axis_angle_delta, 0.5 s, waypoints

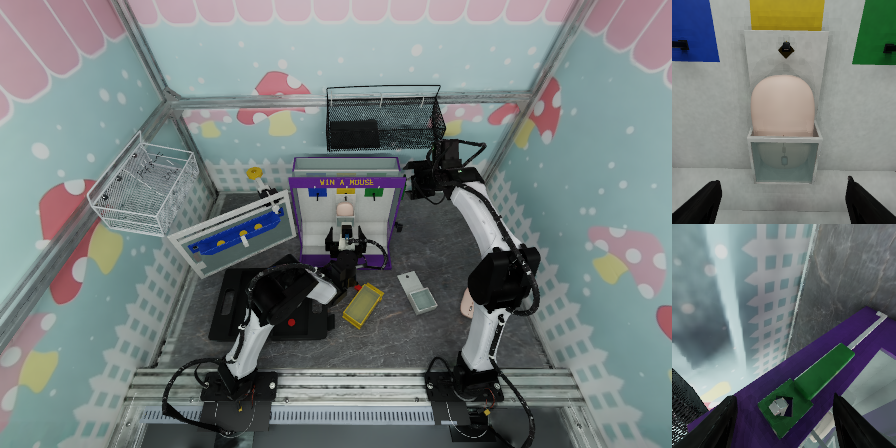R 539 -189 269, 69 33 -64, -65 -11 -75, 66. L 437 10 134, 100 0 1, 0 -100 0, 87. Camera -126 37 881, 62 1 -78, 0 -100 -1

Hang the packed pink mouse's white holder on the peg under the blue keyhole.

right position: -3.1 -1.2 2.4; rotation: -0.40 0.66 0.63 0.8; gripper: 6.6
left position: 0.5 0.0 -0.2; rotation: 0.91 0.06 -0.42 0.8; gripper: 8.7
